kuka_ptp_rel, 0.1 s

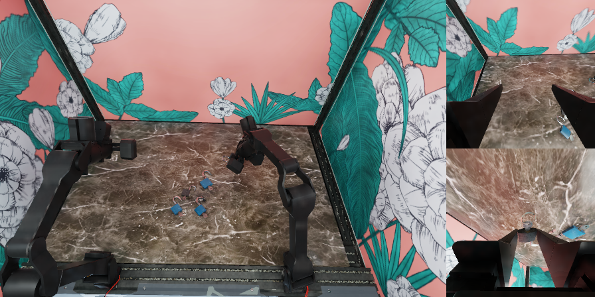R joints 18 119 97 -44 -13 135, 462 -119 86, 32 34 -89, -89 44 -15, 29. L joints -1 69 75 -44 1 1, 352 298 285, 78 -3 -62, -4 -100 0, 86. Camera -146 -57 876, 64 -1 -77, 1 -100 2

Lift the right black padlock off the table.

R: PTP_REL {A1 0.36, A2 -0.29, A3 0.54, A4 -0.99, A5 -0.83, A6 -3.12}
R: GRIP(0.0)
